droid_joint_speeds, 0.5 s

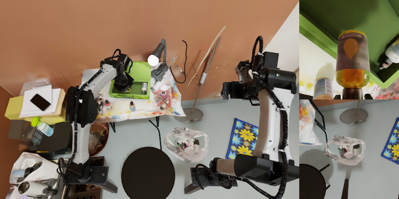R joints -14 76 98 -83 -6 -10, 274 -361 312, 47 -1 -88, -4 -100 -1, 94. L joints -20 126 116 -65 3 -64, 455 133 118, 21 -14 -97, 66 -71 25, 24. Camera -136 -17 855, 57 2 -82, 2 -100 -2

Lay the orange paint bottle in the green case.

[0.00, 0.00, 0.00, 0.00, 0.00, 0.00, 0.00, -0.16, -0.09, -0.35, 0.45, -0.29, 0.51, 0.86]
